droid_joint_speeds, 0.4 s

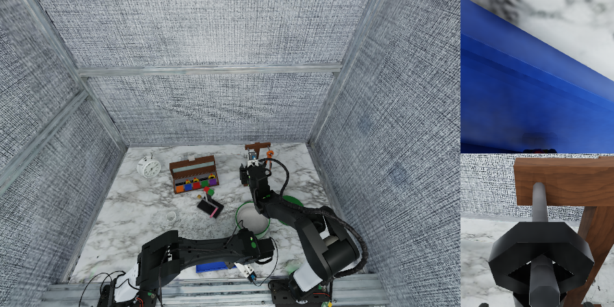R joints 24 94 46 30 18 5, 450 -157 173, 95 9 -29, 10 -99 1, 61. L joints -77 129 99 -71 -20 61, 137 -57 27, 29 25 -92, -63 78 1, 12. Camera -61 -66 846, 66 -1 -76, -3 -100 -1

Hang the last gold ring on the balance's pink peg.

[0.01, -0.03, -0.03, 0.00, 0.01, 0.00, 0.33, 0.03, -0.72, -0.78, 0.88, -0.20, -0.89, 1.00]
